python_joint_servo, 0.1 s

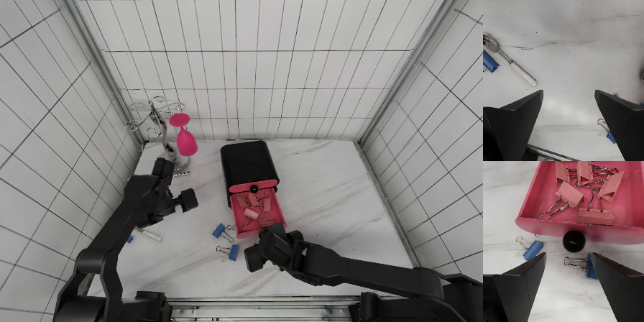R joints 67 80 45 -21 22 41, 192 -18 101, 55 33 -77, 36 -92 -14, 58. L joints -4 82 65 -63 -3 -27, 279 292 136, 19 4 -98, 39 -92 4, 67. Camera -41 58 802, 64 0 -77, 0 -100 0
right.servo_j([1.166, 1.394, 0.786, -0.363, 0.382, 0.717])
right.gripper.move(0.058)
left.servo_j([-0.068, 1.435, 1.141, -1.092, -0.055, -0.474])
left.gripper.move(0.067)

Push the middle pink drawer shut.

right.servo_j([1.159, 1.399, 0.778, -0.353, 0.376, 0.709])
left.gripper.move(0.068)
